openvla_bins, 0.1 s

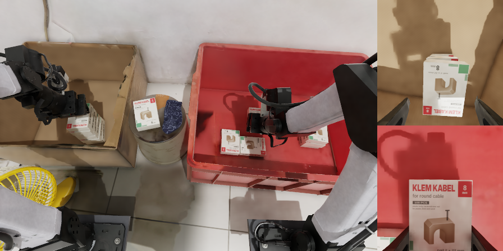R 252 -6 740, 2 -2 100, 100 8 -2, 65. L -359 -40 629, -3 19 98, 99 -16 6, 83. Camera 730, 0 -43 -90

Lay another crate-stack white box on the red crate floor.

128 128 128 128 128 128 149 128 128 128 128 128 128 233
